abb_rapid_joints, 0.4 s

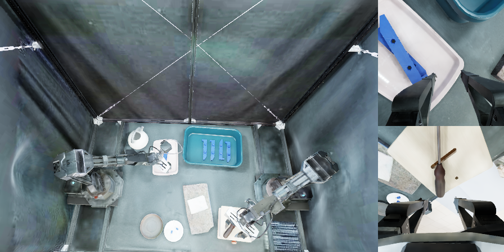R joints 33 -18 33 6 53 163, -204 -196 173, -27 24 -93, -67 -74 0, 46. L joints 21 -5 43 -1 22 -31, 126 120 81, 16 -46 -87, -65 -72 26, 34. Camera -219 19 1258, 45 -1 -89, 2 -100 2
T_ROB_R: MoveAbsJ [32.9,-18.2,33.2,6.1,53.5,163.2], vmax, fine, tool0;
T_ROB_R: g_MoveTo 45.5;
T_ROB_L: MoveAbsJ [21.2,-4.6,43.0,-0.7,22.1,-30.8], vmax, fine, tool0;
T_ROB_L: g_MoveTo 33.6;

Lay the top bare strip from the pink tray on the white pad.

T_ROB_R: g_MoveTo 45.6;
T_ROB_L: MoveAbsJ [27.3,4.7,29.7,-0.2,41.8,-37.3], vmax, fine, tool0;
T_ROB_L: g_MoveTo 34.0;
